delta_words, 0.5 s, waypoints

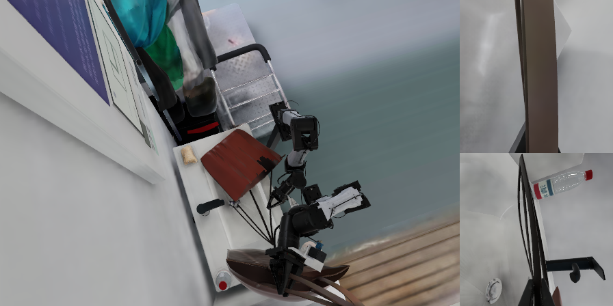R 180 1367 107, -68 20 -71, -33 -94 6, 8. L 132 789 -142, -22 -37 -90, -78 -49 39, 15. Camera 1438, 0 97 26, 100 0 0

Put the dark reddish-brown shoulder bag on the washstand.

R left 2 down 32 away 10 tipaway 6 cw 1 tipleft 2 close 8 L right 0 cw 1 close 15
